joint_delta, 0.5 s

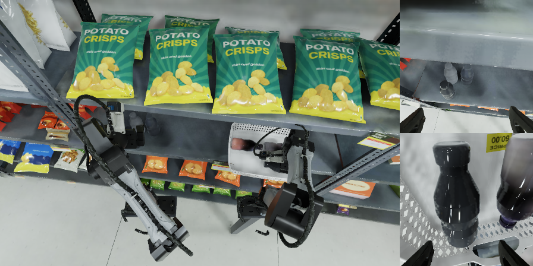R joints -24 60 36 -52 12 -104, 168 -341 86, 15 -29 -95, 96 -17 20, 74. L joints 41 40 66 -68 34 25, 191 271 322, 84 -2 -55, -1 -100 2, 93. Camera -182 32 928, 50 0 -86, 1 -100 0

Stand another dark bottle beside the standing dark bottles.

R494526506486493478501
